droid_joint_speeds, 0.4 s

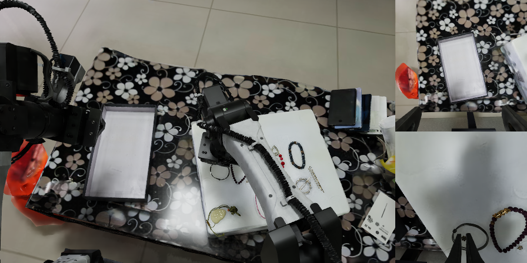R joints 33 114 101 -74 0 31, 330 -13 128, 4 4 -100, 4 -100 -3, 6. L joints 13 76 99 -84 6 12, 274 274 322, 49 1 -87, -1 -100 -2, 94. Camera 63 -19 812, 44 10 -89, 22 -97 0

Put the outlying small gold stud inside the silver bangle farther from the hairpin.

[0.01, -0.19, -0.30, 0.10, 0.00, 0.01, 0.99, 0.00, 0.00, 0.00, 0.00, 0.00, 0.00, 0.00]
